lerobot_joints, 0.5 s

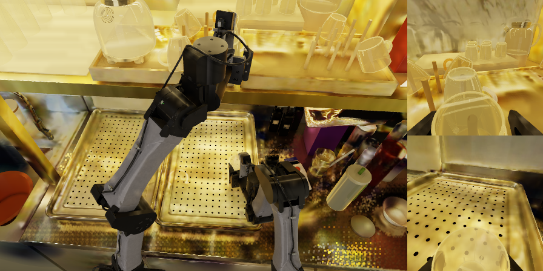R joints 15 123 31 82 -3 -1, 436 -103 87, 94 29 -18, 30 -95 1, 61. L joints -46 106 151 -45 -34 0, 371 -25 629, 98 -21 1, -21 -98 -2, 77. Camera -184 -6 940, 67 4 -74, 7 -100 1
{"right_j1.pos": 15.2, "right_j2.pos": 123.0, "right_j3.pos": 31.4, "right_j4.pos": 82.1, "right_j5.pos": -2.8, "right_j6.pos": -1.4, "right_grip.pos": 66, "left_j1.pos": -46.3, "left_j2.pos": 105.7, "left_j3.pos": 151.5, "left_j4.pos": -45.0, "left_j5.pos": -34.3, "left_j6.pos": 0.3, "left_grip.pos": 84}

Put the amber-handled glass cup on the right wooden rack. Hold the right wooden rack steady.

{"right_j1.pos": 15.2, "right_j2.pos": 119.7, "right_j3.pos": 31.1, "right_j4.pos": 79.3, "right_j5.pos": -2.7, "right_j6.pos": -1.4, "right_grip.pos": 59, "left_j1.pos": -46.8, "left_j2.pos": 103.9, "left_j3.pos": 149.6, "left_j4.pos": -44.3, "left_j5.pos": -34.8, "left_j6.pos": 1.1, "left_grip.pos": 85}
